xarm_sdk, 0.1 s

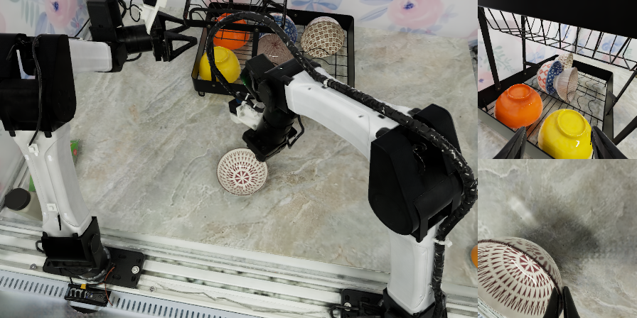R 279 -3 60, -14 16 -98, 75 -62 -21, 4. L 533 213 144, 45 -88 -13, -87 -47 16, 63. Camera -39 -8 718, 42 7 -91, 16 -99 0
right.set_servo_cartesian([279.2, -3.2, 60.3, -167.7, -1.8, 50.2])
right.set_gripper_position(40)
left.set_servo_cartesian([532.9, 212.7, 144.5, 129.7, -78.2, -12.2])
left.set_gripper_position(580)

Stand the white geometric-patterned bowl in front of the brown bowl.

right.set_servo_cartesian([281.0, -6.8, 62.3, -168.9, -1.0, 49.7])
right.set_gripper_position(0)
left.set_servo_cartesian([533.0, 212.7, 144.6, 129.7, -78.3, -12.2])
left.set_gripper_position(586)
